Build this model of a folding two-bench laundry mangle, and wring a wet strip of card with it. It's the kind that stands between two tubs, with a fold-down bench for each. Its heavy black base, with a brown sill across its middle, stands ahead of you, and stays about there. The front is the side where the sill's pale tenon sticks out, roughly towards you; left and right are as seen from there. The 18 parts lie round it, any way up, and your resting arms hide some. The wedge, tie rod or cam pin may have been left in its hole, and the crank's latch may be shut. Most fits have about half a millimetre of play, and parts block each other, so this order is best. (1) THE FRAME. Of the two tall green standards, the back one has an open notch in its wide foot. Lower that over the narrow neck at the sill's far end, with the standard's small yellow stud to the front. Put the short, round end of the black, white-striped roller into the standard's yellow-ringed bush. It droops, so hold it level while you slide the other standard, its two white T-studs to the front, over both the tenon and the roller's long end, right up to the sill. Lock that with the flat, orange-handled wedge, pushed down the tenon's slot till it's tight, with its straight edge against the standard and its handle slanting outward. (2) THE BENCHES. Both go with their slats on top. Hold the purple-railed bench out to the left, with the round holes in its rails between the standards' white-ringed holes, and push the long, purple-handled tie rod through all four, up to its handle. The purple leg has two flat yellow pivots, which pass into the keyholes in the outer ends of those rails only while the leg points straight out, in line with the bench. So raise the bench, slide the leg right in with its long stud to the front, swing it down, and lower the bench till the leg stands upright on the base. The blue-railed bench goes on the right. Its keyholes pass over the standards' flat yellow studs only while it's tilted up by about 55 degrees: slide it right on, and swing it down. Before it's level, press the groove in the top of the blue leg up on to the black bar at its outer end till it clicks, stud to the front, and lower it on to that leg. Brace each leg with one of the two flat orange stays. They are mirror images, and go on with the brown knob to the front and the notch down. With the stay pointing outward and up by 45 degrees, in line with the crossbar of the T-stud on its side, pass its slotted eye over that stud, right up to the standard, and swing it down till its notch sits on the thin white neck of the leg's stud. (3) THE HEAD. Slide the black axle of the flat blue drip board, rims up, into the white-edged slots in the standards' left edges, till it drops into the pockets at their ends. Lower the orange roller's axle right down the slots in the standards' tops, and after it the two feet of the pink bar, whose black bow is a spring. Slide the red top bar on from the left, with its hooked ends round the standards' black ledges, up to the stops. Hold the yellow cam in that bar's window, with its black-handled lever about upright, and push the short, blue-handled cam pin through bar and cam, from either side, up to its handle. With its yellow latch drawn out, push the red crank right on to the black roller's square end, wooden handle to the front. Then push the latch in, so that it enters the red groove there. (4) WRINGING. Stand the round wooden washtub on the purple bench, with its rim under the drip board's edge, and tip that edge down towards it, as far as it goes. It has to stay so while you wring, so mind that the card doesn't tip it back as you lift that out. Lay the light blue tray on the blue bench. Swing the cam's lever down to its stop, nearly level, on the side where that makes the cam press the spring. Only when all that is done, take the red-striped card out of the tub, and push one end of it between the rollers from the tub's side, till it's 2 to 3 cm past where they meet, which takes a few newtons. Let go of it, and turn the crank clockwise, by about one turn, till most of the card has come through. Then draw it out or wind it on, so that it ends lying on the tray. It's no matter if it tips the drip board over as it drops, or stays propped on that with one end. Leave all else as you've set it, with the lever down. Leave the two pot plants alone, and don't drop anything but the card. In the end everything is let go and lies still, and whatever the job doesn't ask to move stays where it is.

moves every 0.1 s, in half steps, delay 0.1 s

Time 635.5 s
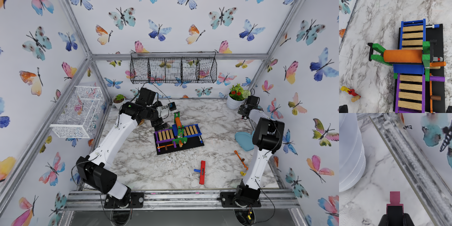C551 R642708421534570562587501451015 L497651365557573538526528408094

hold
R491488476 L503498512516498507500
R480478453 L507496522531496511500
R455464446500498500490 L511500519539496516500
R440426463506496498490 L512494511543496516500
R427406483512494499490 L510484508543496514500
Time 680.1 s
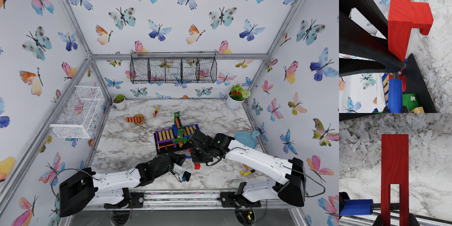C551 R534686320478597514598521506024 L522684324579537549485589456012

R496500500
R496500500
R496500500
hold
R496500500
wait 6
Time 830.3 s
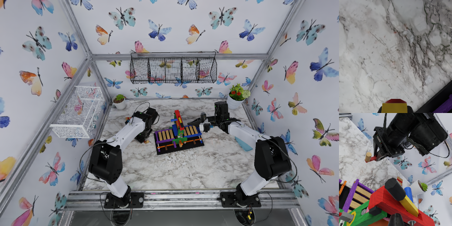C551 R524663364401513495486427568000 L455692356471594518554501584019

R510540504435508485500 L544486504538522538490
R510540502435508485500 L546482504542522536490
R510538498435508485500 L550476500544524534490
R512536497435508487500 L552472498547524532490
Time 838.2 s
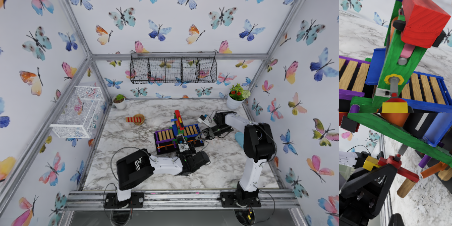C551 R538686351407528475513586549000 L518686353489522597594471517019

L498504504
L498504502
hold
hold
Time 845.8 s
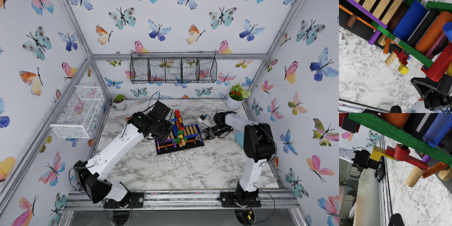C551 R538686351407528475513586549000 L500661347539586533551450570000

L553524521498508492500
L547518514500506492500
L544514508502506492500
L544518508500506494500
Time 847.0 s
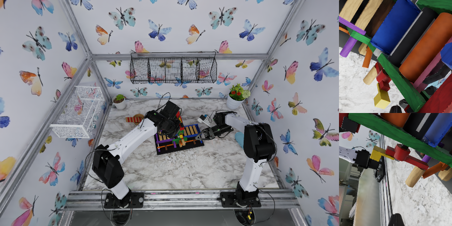C551 R538686351407528475513586549000 L511673357541585532550450570000

L519526479494506500500
L517520477496506500500
L515514477496506498500
L515512475496506498500
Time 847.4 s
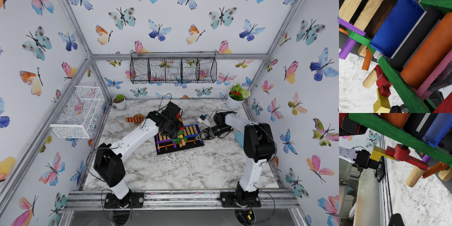C551 R538686351407528475513586549000 L512675358541586532551450570000

L513512475496506500500
L511510475496506500500
L509508478496506500500
L505502488
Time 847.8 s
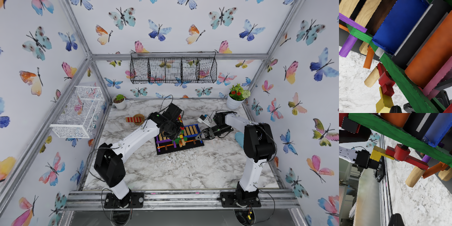C551 R538686351407528475513586549000 L513676356541586530552451570000

L502496494
L500496496
L500496496
L500496498
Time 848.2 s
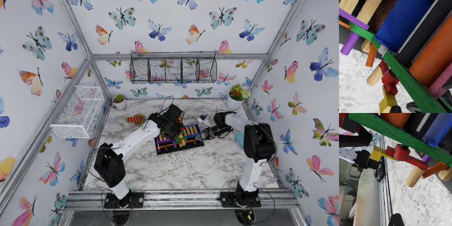C551 R538686351407528475513586549000 L514677355541586529553452570000

L498496498
L498494498
L498496500
L498496500
L498496500
L498496500
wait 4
L502502496502500502500
L504504492502502506500
L504504492504502508500
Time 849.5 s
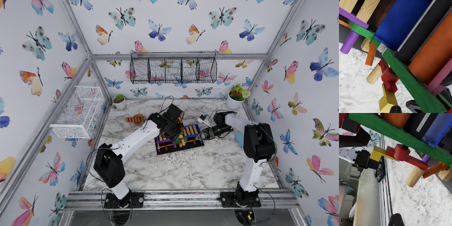C551 R538686351407528475513586549000 L514676355542586529553451570000

L504504492504500508500
L500504498506498510500
L500504500508498510500
L500508502506498510500
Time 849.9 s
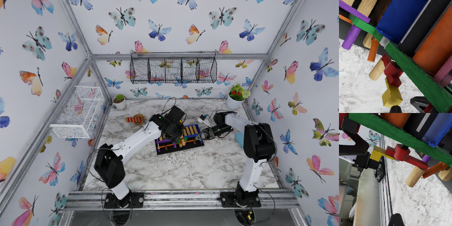C551 R538686351407528475513586549000 L515677352540587529555452568000

L500510504506496510500
L500518508504496508500
L502524508504496506500
L498530506500496508500
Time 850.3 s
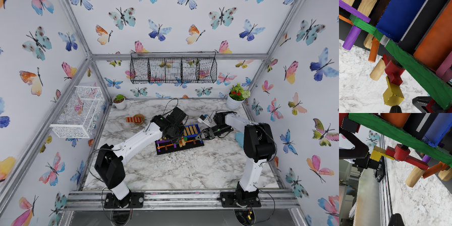C551 R538686351407528475513586549000 L516677352538587530557452567000

L498534504498496508500
L500524506498496506500
L498530504498496508500
L496534502496496510500
L496536502496498510500
L496534502496498510500
L496534502496498510500
L498528504498498508500
L500522508500496506500
L500522508500496506500
L500522508500496506500
L500522508500496506500
L500522508500496506500
L500522508498498506500
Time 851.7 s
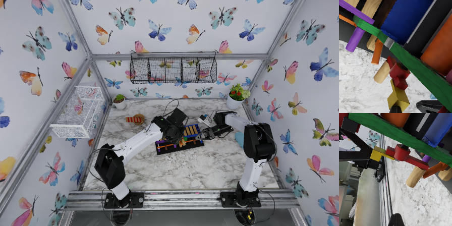C551 R538686351407528475513586549000 L515679351537588530557453567000

L500522506
L500522506
L500522506
R496516496497502484500 L496502506498498502500
R494532492496502468500 L492482506498500500500
R491542484496508456534 L494482504
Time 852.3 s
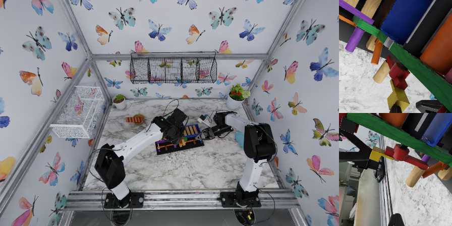C551 R538687351408530476515587548000 L515679351537588531557453567000

R489546479498512448534 L496484502
R489546485500522448521 L498486504
R490544502504530448500 L498486504
R491538516506540454500 L500484506
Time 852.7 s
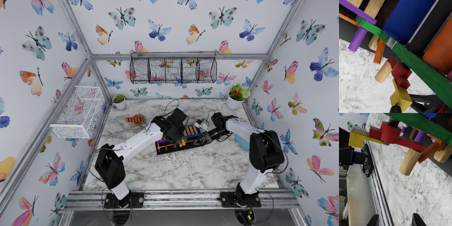C551 R536690344415548478535582545034 L515679351536589530558454568000

R493532526508546458500 L500484506
R494520534509554468500 L500486504
R494510542513558477500 L500492500
R494500546515562485500
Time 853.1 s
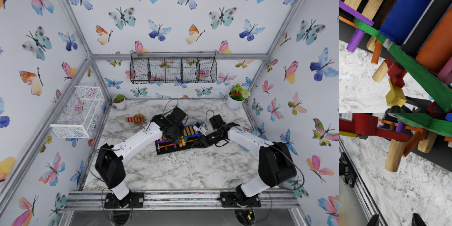C551 R535693342423563493557573538034 L515677352536588530557454568000

R492490552516562493500
R492482550516560501500
R492474548516558507500
R490468544518554511500
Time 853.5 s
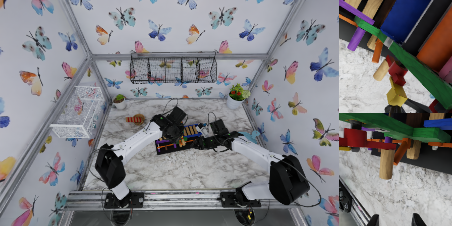C551 R534693342427567514568569525034 L515677352536588529558454567000

R490462542517552517500
R486474543515540513500
R484488545514528509500
R480496545512520505500
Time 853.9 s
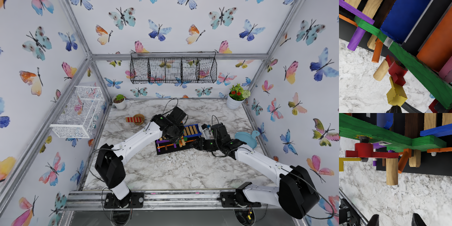C551 R532690343428562529568572515034 L515677352536588529558454567000

R482506541510514502500
R482510535508512502500
R484512533508510500500
R483510531508508500500
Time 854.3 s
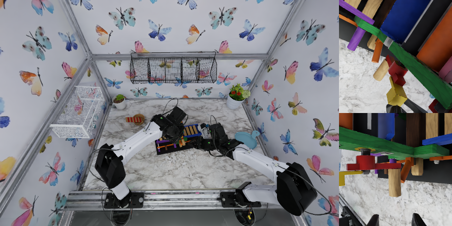C551 R530691345428561532568573513034 L515677352536588529558454567000

R487506529510508500500
R491502528510508500500
R493498528510508502500
R493498526510508500500
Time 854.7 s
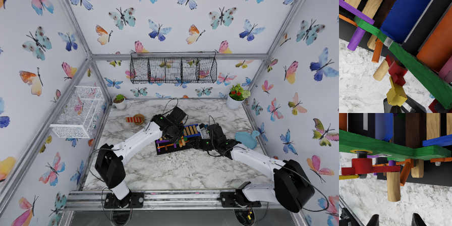C551 R528692346428561532568573512034 L515677352536588529558454567000

R495500524508508500500
R495500524508508500500
R497500520508506500500
R497498514506504500500
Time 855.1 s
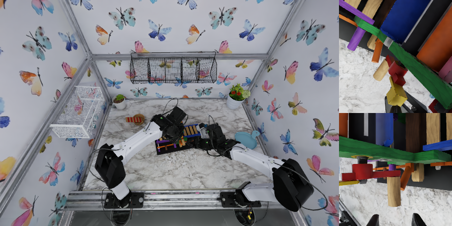C551 R528692348429561535568572512034 L515677352536588529558454567000

R498496508
R498498504
hold
hold
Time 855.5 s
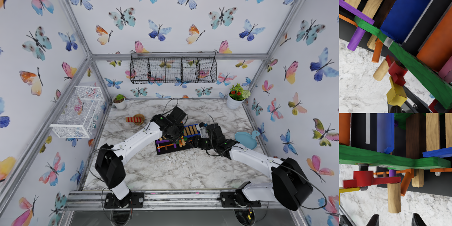C551 R528692349429560537568572513034 L515677352536588529558454567000

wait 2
R488508505500500502500
R478518509
R477518511500500504500
R479514513
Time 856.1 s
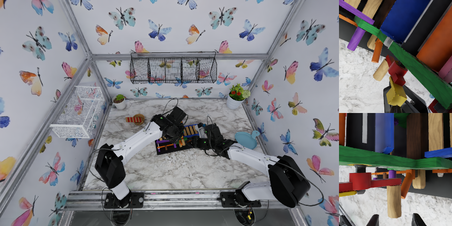C551 R525695349429560536568573513034 L515677352537588529558454567000

R483506515
R483506513
R488504509
R490500510
